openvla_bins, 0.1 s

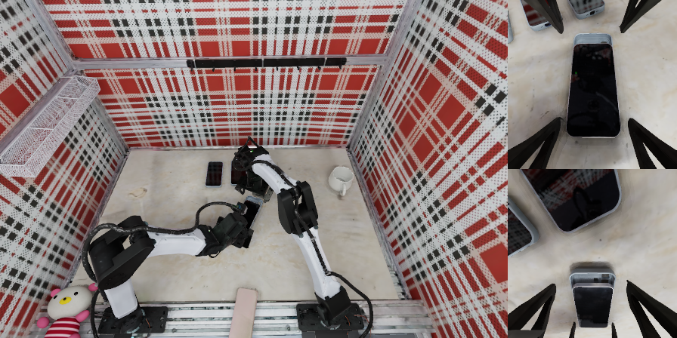R 2 114 998, 0 63 77, 92 31 -25, 96. L -57 230 922, 28 2 96, 91 31 -27, 93. Camera 881, 0 -64 -77

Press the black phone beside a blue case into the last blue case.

126 128 133 132 127 130 254 132 125 128 135 131 126 248
